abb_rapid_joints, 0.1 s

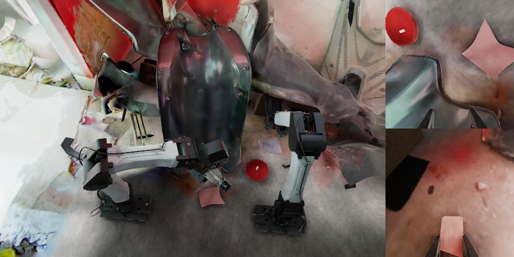R joints 3 122 69 -19 47 69, 420 -409 13, 25 -72 -65, -95 -30 -4, 27. L joints -72 86 71 -52 -2 62, 114 -19 158, 16 -35 -92, -70 62 -35, 40. Camera -198 40 990, 51 2 -86, 8 -100 2
T_ROB_R: MoveAbsJ [3.3,121.9,69.1,-19.2,47.0,69.1], vmax, fine, tool0;
T_ROB_R: g_MoveTo 26.5;
T_ROB_L: MoveAbsJ [-71.9,86.2,70.8,-52.1,-2.3,61.7], vmax, fine, tool0;
T_ROB_L: g_MoveTo 39.9;

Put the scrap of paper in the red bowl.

T_ROB_R: MoveAbsJ [3.4,118.9,70.3,-24.2,45.7,69.1], vmax, fine, tool0;
T_ROB_R: g_MoveTo 22.1;
